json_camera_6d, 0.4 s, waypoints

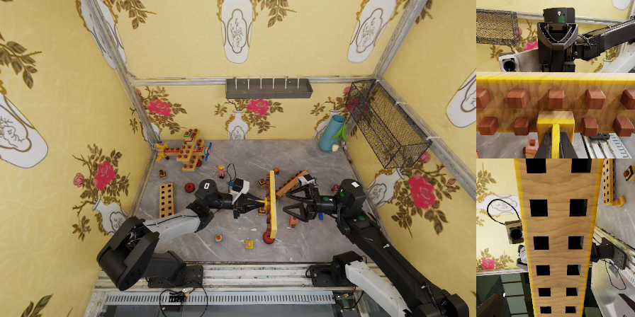R 169 148 658, -99 -3 11, 6 68 73, 88. L 77 153 678, 100 4 -9, -9 73 -68, 5. Camera 882, -2 -65 -76
{"right": {"position": [0.169, 0.148, 0.658], "rotation": [0.093, -0.728, 0.679, 0.058, 0.685, 0.726], "gripper": 0.088}, "left": {"position": [0.077, 0.153, 0.678], "rotation": [-0.040, -0.687, -0.725, -0.087, 0.725, -0.683], "gripper": 0.005}}

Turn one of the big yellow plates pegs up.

{"right": {"position": [0.127, 0.144, 0.663], "rotation": [0.085, -0.730, 0.678, 0.046, 0.683, 0.729], "gripper": 0.088}, "left": {"position": [0.077, 0.153, 0.678], "rotation": [-0.040, -0.687, -0.725, -0.087, 0.725, -0.683], "gripper": 0.000}}
